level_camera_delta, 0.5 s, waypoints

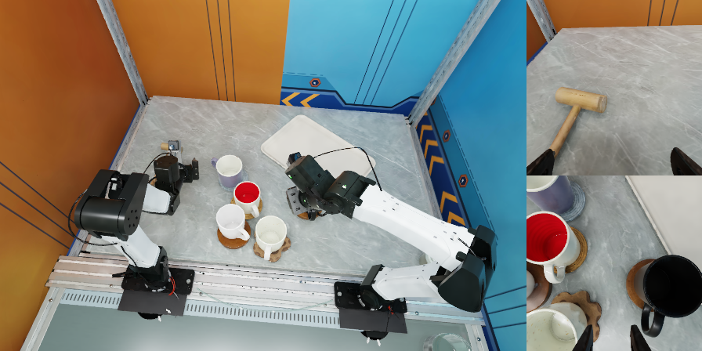R 112 691 397, -21 84 50, 92 0 38, 29. L -267 801 595, -7 40 92, 100 7 5, 93. Camera 867, 2 83 56, 100 -3 0

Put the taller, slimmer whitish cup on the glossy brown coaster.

R502500499501500499501 L500500500
